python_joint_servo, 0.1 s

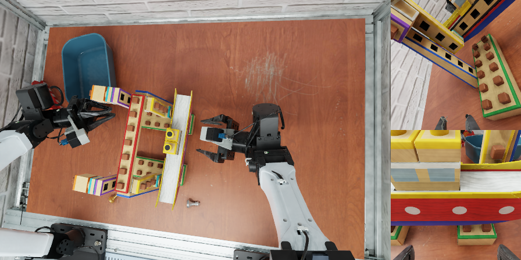R joints 8 110 54 0 -68 -54, 353 -100 95, 9 95 -31, 100 -10 -2, 78. L joints 5 114 64 -8 76 109, 405 176 124, 22 -95 -21, -65 2 -76, 17. Camera 318 -181 696, 9 17 -98, 7 -98 -17
right.servo_j([0.133, 1.926, 0.949, 0.003, -1.184, -0.935])
right.gripper.move(0.078)
left.servo_j([0.093, 1.997, 1.123, -0.143, 1.322, 1.901])
left.gripper.move(0.017)

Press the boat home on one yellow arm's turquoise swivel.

right.servo_j([0.132, 1.954, 0.974, 0.080, -1.224, -0.888])
right.gripper.move(0.079)
left.servo_j([0.061, 2.039, 1.041, 0.290, 1.368, 1.795])
left.gripper.move(0.016)
